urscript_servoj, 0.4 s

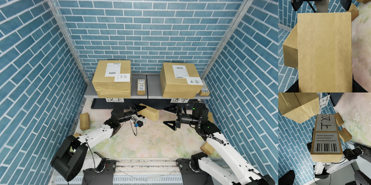R joints 16 52 41 -11 -56 93, 220 -98 276, 26 94 -22, -43 -8 -90, 93. L joints -30 75 34 34 38 69, 275 21 235, 35 -93 -11, -45 -7 -89, 62. Camera -103 70 881, 64 -2 -77, -1 -100 2
servoj([0.2713, 0.9098, 0.7080, -0.1944, -0.9847, 1.6249]) # right
rq_move(3) # right
servoj([-0.5273, 1.3123, 0.5892, 0.5896, 0.6693, 1.2049]) # left
rq_move(88) # left

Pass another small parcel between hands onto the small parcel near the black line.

rq_move(0) # right
servoj([-0.5260, 1.3017, 0.5870, 0.6000, 0.6738, 1.2030]) # left
rq_move(197) # left
